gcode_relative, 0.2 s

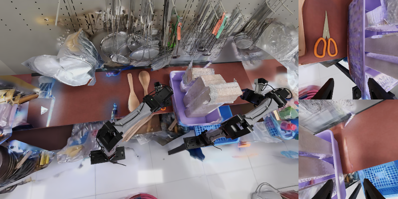R 222 -540 277, 70 7 -71, -24 -91 -32, 52. L 246 -64 202, 33 -51 -79, -5 -85 53, 57. Camera -104 211 1121, 37 -18 -91, -15 -98 13

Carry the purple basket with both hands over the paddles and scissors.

T1 G91 G1 X5.4 Y8.9 Z-23.9 A2.7 B2.3 C3.9 S51.9
T2 G91 G1 X1.8 Y-19.7 Z-13.7 A-0.6 B-0.7 C0.9 S55.8
